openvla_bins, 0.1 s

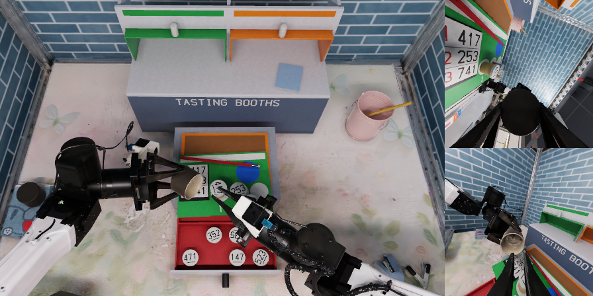R -3 88 633, -82 -54 19, 57 -80 17, 15. L -84 62 675, 99 -5 14, 6 -74 -67, 55. Camera 867, -1 -45 -89

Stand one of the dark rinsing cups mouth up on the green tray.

128 128 128 128 128 128 41 129 128 128 126 129 129 135
